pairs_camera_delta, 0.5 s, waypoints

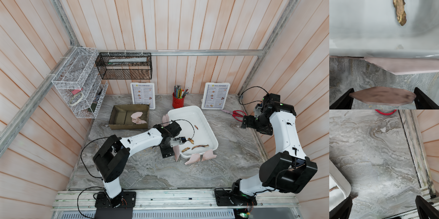R 468 105 784, 9 42 90, 94 27 -22, 94. L 12 230 863, 9 48 87, 24 84 -49, 84. Camera 879, -1 -63 -78

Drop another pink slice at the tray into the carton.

R: position x=+0 y=+0 z=+0 rotation rx=+0.0 ry=+0.1 rz=+0.0 grip=+1 | L: position x=-154 y=-149 z=+40 rotation rx=-1.4 ry=+1.9 rz=-2.5 grip=-14
